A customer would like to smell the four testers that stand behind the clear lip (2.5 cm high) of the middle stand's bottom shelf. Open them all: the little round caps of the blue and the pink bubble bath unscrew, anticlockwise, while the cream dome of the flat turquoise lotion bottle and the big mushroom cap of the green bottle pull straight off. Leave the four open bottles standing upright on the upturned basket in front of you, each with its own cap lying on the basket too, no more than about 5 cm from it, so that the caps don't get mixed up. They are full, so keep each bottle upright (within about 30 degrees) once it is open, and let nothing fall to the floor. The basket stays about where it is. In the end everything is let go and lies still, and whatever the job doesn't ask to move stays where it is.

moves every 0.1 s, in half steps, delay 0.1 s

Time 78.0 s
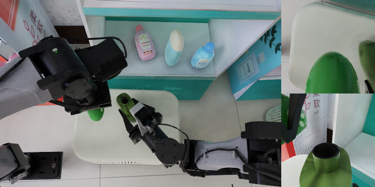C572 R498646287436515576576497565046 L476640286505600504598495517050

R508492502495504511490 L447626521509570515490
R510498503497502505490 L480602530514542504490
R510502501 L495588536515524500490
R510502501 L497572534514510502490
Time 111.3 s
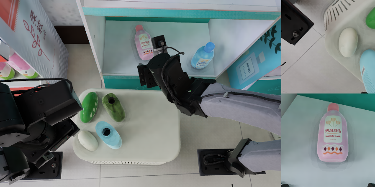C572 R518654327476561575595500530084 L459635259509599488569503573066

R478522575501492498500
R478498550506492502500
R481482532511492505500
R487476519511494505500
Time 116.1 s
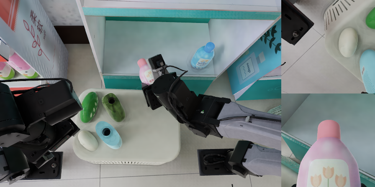C572 R518652308462565566587500550061 L459635259509599488569503573066

R503500379504440501490
R502512391502458499490
R504518416502478499490
R508518438502490499490
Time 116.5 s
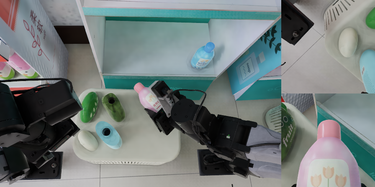C572 R518652289444565552569501573061 L459635259509599488569503573066

R515508473
R518496496505510505490
R516490508506512508490
R514488508506510508490
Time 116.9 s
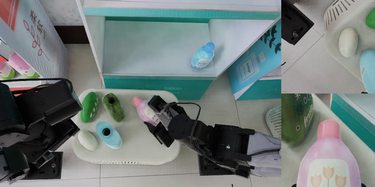C572 R518655283443567548564499576061 L459635259509599488569503573066

R513488506506508508490
R511486505506508508490
R507488504504506507490
R503494505503504505490
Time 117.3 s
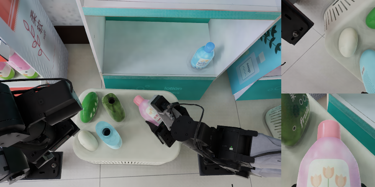C572 R519654283443565551566499575061 L459635259509599488569503573066

R501498502
hold
R498494501
R496494501
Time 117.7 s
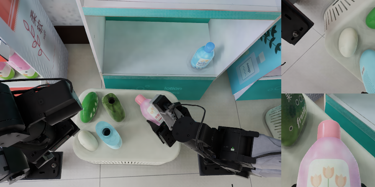C572 R520654283444564552568499574061 L459635259509599488569503573066

R496496501
R496498501
R496498501
hold
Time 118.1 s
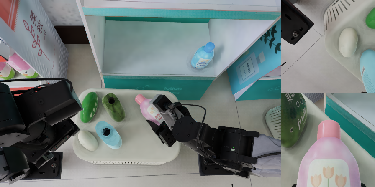C572 R520654284443563553568499574061 L459635259509599488569503573066

hold
hold
hold
hold
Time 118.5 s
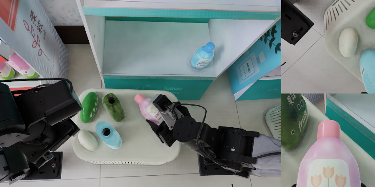C572 R519653284443563553568500574061 L459635259509599488569503573066

hold
R501520498
R501538498
R501550498
R498548499
R491530502
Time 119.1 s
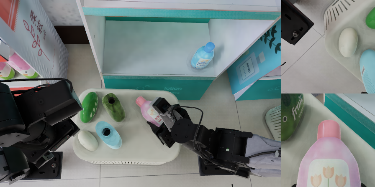C572 R521660283445565552568498574061 L459635259509599488569503573066

R487516503502498507490
R489506501
R496506499
R499506498499498498526
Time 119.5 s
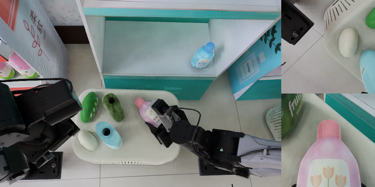C572 R519663284443563553568500573061 L459635259509599488569503573066

R499506496499498498526
R501506496499498496523
R505512495498498493500
R507514498498498491500
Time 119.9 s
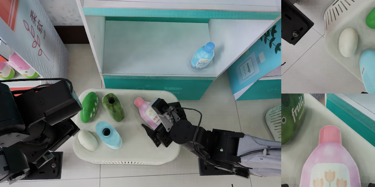C572 R518662284441561553568501573085 L459635259509599488569503573066

R507514496498498493500
R505512495498498493500
R505502495496498493500
R505494495494498490500
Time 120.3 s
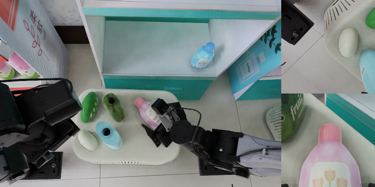C572 R519662284442562553568500573085 L459635259509599488569503573066

R503480497490498485500
R497462497483498485500
R497462497477498477500
R507476496469500469500
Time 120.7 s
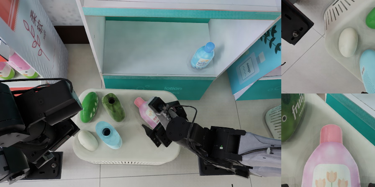C572 R518659284446567550567499574085 L459635259509599488569503573066

R517496490462500457500
R524512486454500448500
R527520482448500445500
R532520480445500442500
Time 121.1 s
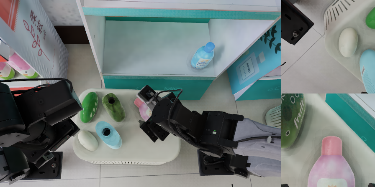C572 R516655286459582540567498574085 L459635259509599488569503573066

R533518476443500441500
R536516472444500440500
R539516469445498442500
R542514468446498444500
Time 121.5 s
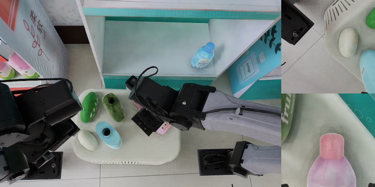C572 R515656286479595522568499573085 L459635259509599488569503573066

R546520469451498450500
R546526469455498453500
R543530470466498464500
R536528472474498474500
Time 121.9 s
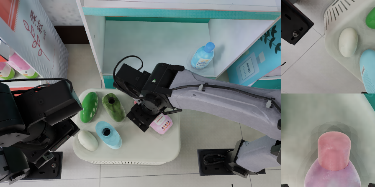C572 R515660286501600501568499574085 L459635259509599488569503573066

R531514475482500483500
R528506481485500488500
R527502482487502488500
R527502482487502488500
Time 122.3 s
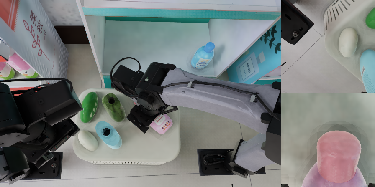C572 R516662285505600497567499574085 L459635259509599488569503573066

R527502482489502489500
R527502482489502487500
R527502484489500489500
R522502487490500489500
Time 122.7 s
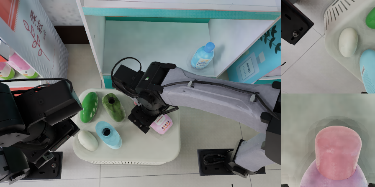C572 R518662284507600494567499574085 L459635259509599488569503573066

R512500493495500495500
R505498495
hold
hold
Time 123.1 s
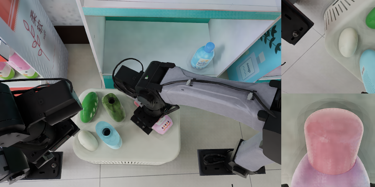C572 R520663283511599491567499574085 L459635259509599488569503573066

hold
hold
R498498501502500501460
R498498501502500501460
R498498501500500500460
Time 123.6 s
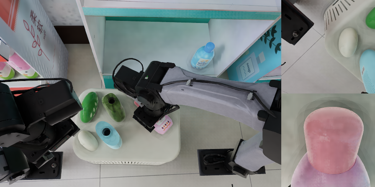C572 R520663283511599491567499574064 L459635259509599488569503573066

R498498501500500500460
R498498501500500500460
R498498501500500500460
R498484499 L490506497
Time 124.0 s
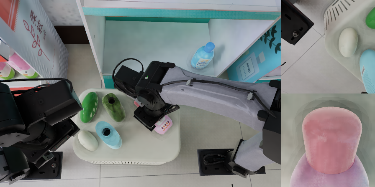C572 R520663283511599491567499574061 L459635259509599488569503573066

R499470498 L483510495502502501500
R499448496506502508490 L485514496503524505500
R500432492511504513490 L487516494504546507500
R497426489529508530490 L499510496507580512500
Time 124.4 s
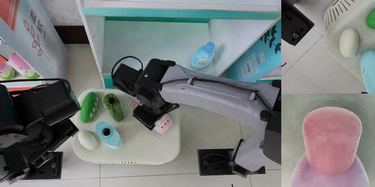C572 R520660283510599491567499574061 L459635259510599488571502571066

R491424487547512548490 L507506498510604517500
R487438486565518561490 L515494500516624517500
R478452498578524572490 L515482504519632513500
R460460516584526580490 L513478506522636512496
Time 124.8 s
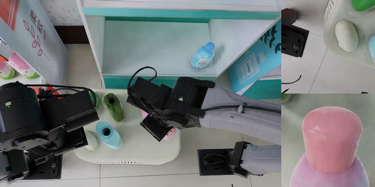C572 R522651276491599509567499574061 L463636258500599490595504531066

R445454529590528588490 L512478509524638512500
R436446539586526589490 L515476512526638511500
R431436542583526592490 L520474518529640508500
R435428543572524589490 L527472522528640505500
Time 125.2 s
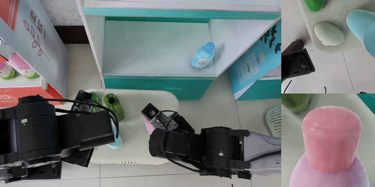C572 R522653273466584543567490573061 L469633258497600502594504467063

R440420540564522585490 L535472524529640501500
R445414535555520583490 L547470527528642497495
R451410528550516577490 L559468528525644490495
R456412524545514572490 L573464530523644483500
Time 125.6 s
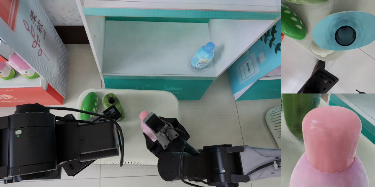C572 R517653274449559562570487570061 L473629260502599512555509417059

R464416519540514567490 L583460532520646478500
R469422517534514561490 L591456532515646475500
R476422514530514558490 L596456528511648474500
R480420511524514556490 L602458521505650472500
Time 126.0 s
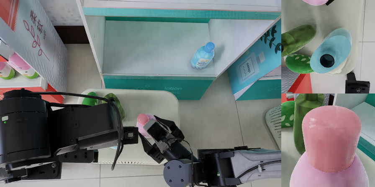C572 R513652275440540569571486569061 L482624265517598513493514401058

R485420510521512553490 L604460515499652473500
R488422507516512550490 L600460512495646472495
R489426503512512547490 L593462508491640473495
R492444500508512541490 L575472505489622479500
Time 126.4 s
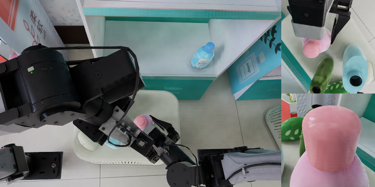C572 R510650275437529572571485569061 L494619271529596499442517420056

R494462498503512536490 L559482503488604484500
R501472504501512533490 L537502500488572491500
R504472507500512533490 L521518497489546495500
R508464510499512535490 L505518489488526497500
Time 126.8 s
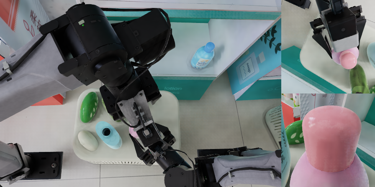C572 R507651273435524573571485568061 L507616278532593482412522458054

R510456509500512533490 L502508486490516497500
R510454509498512532490 L502504484490512497500
R512456509499510529490 L502504484490508499500
R512458509499510529490 L502504484490508499500
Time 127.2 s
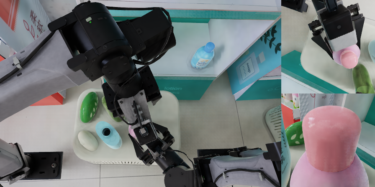C572 R507651273435522573572487568061 L508617278531593480410523464054

R512458509499510529490 L502504484490506499500
R508460508499508527490 L500504485492504500500
R501462504498506524490 L499502489494502500500
R498468501497504520490 L498502493
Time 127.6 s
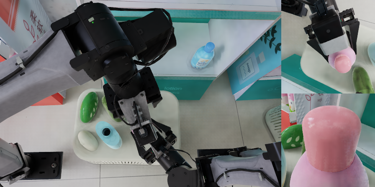C572 R509650274437519575575489565061 L508617277531592477409522465054

R496474499498502516490 L497504497
R494480498496500514490 L498504499
R494486498497498510490 L498504499
R496492499498498506490 L498504501
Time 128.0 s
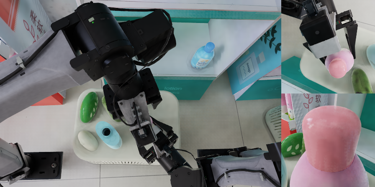C572 R508647274437515576577494564061 L508617276531592475409522465054

R496496499 L498504501
hold
R498504499
R498504499
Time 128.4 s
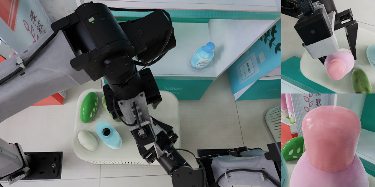C572 R508646274437514576577497564061 L508617276531592475409522465054

R498504499
R499504498
R499504498
R499504498
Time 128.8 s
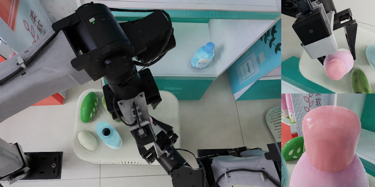C572 R508646274437514576577497564061 L508618276531592475409521465054

R498504499
R501504498
hold
hold
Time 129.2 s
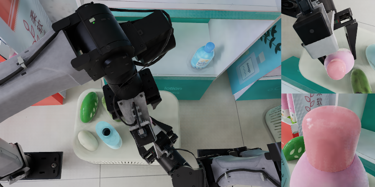C572 R508646274436514576576497565061 L508618276531592475409521465054

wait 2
L504526491491498510500
L508552479480496522500
L512572472474496528500
L512576464473496532500
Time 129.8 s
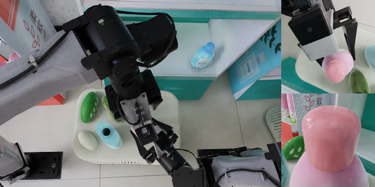C572 R508646274436514576576497565061 L508622276526592472408515464054

L507544467480498522500
L502514468487498511500
L498494475491498504500
L497490479493498502500
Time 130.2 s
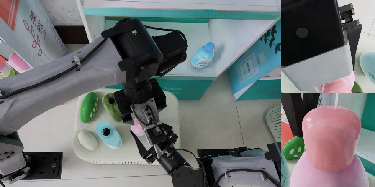C572 R508646274436514576576497565061 L510631274516592465407502462054

L497490479493498502500
L499490479493500502500
L498492483
L501492488
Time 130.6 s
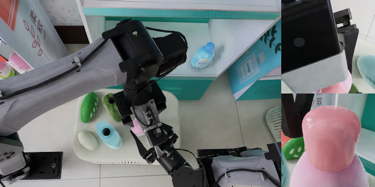C572 R508646274436514576576497565061 L509631273515592463408500462054

L501494496501500498460
L502494501501500498460
L504494501503500497466
L502494501502500499473
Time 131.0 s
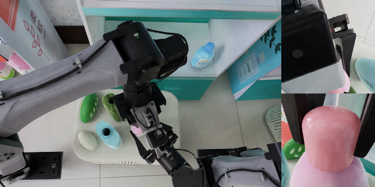C572 R508646274436514576576496565061 L509631272515591462408499462028

L502494501502500499473
L502494501502500499473
L502494501501472498490
L503492503501444496490
L505492503503402495490
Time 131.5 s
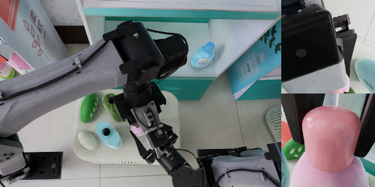C572 R508646274436514575576496565061 L509631272517591463410499457028

L507490506502370494490
R503500505 L510488511502350494490
R504500507 L512486518503340495490
R506500510500506500490 L513480520502336494490
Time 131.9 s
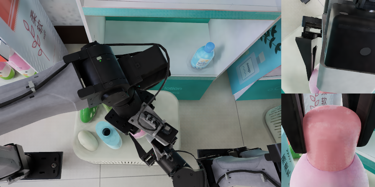C572 R507646272434514573574497567061 L509630270535592480447501415028

R506502510500506500490 L511478521500336492490
R506502508501506498490 L509468521501348488490
R506504508501506496490 L507462520504362486490
R506504508501506498490 L505452520504388486490
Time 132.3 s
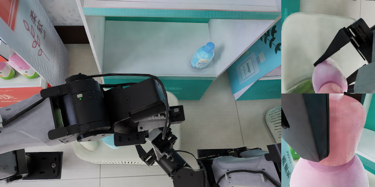C572 R507646272434514574574496567061 L509628271537592510518503402028

R502498507 L505442520503408488490
R499494504 L504456518503440490490
R491494494499496504490 L503482528507460496490
R487494488497492503490 L504504532510476501490
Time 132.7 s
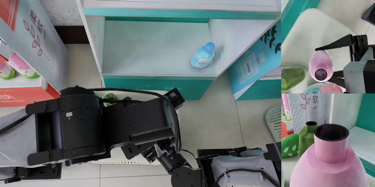C572 R509647275439515578578494562061 L509620269535591520554498416028

R487494488497492503490 L508504533513484499490
R487494488497492503490 L512500532515488498490
R489494489499492504490 L514496533516490496490
R488494491499492504490 L515496529516494496490
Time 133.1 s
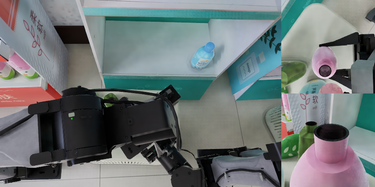C572 R509647275439515578578495562061 L508621270532592522559499419028

R489494493499494502490 L517496523512496495490
R493494494 L516492517508498494490
R495494497 L514492510505500495490
R496494499 L509494504
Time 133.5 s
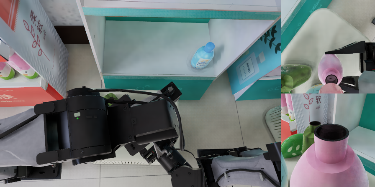C572 R509647274437515576577495564061 L508621272531591527561503421028

R498494499 L506494502
R498494499 L504496501
R498494499
R500494500
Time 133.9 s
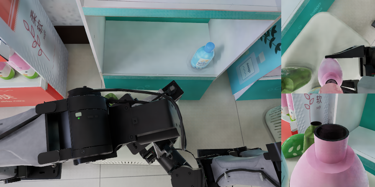C572 R508647274437515576576496565061 L510621273533590528561503421028

R500496500
hold
hold
hold
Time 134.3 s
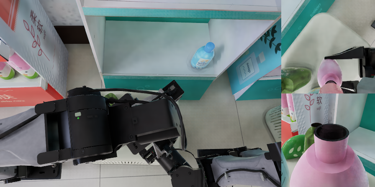C572 R508646274436515576576496565061 L510621273533590528561503421028

R496498501498498501490 L502490515
R494498500495494503490 L506478531
R494500500495494503490 L513480553498508501490
R494504498496496501490 L511494567495514505490
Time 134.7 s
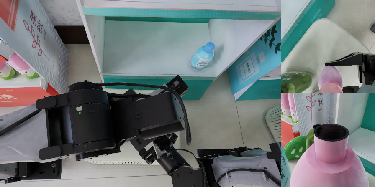C572 R507645273435514575575497566061 L512617276535589530561502421028

R498508501 L517538567491540510490
R499508504 L532570558491562512490
R499508504 L554604545489590510490
R501510504 L574622534490610506490
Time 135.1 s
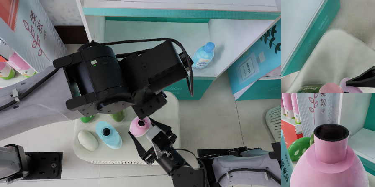C572 R507645273434514574574498567061 L515622291534591525550505414028

R501508502 L579634521489616501490
R501508502 L576636512490614497490
R502506501 L558618499492588490490
L543600493493562486490
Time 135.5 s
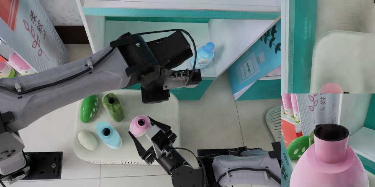C572 R507646273434515574574498567061 L524646298532595503504502400028

L526582486496536484490
L513586483492522490490
L503582482491512494490
L502570484489508495490
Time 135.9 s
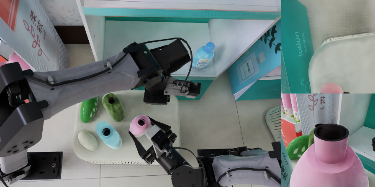C572 R507646273434515574574499567061 L528656298536593498486504401028

L500546484489506495490
L500528484488504497490
L494520482488504499490
L491522479487504501490
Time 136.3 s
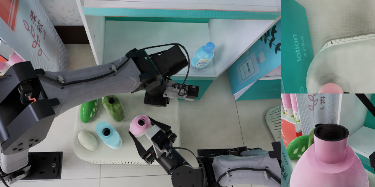C572 R507646273434515574574499567061 L529663299538592499484505401028

L489522479487504501490
L489522479485502500490
L489520480487502501526
L493514488491502502526
